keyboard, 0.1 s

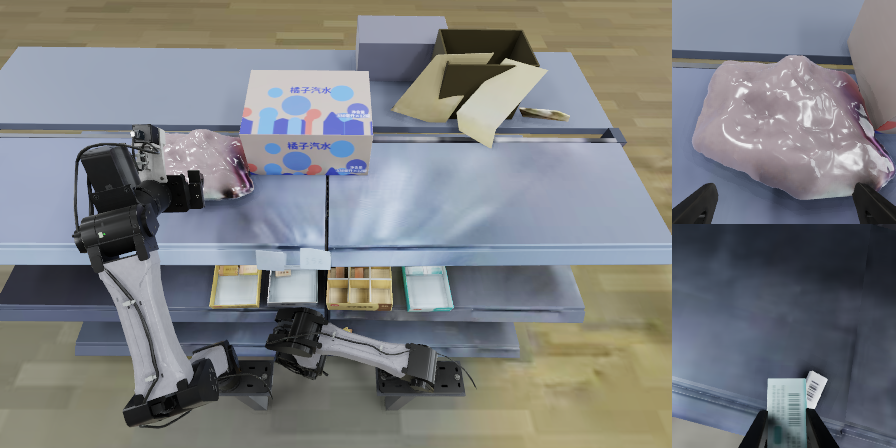R -85 1273 349, -10 76 64, 96 -9 25, 24. L -298 552 448, -1 56 83, 100 -2 2, 92. Camera 971, 1 84 54, 100 -1 0

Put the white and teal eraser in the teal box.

R> d4 r4 s6 q1 x24
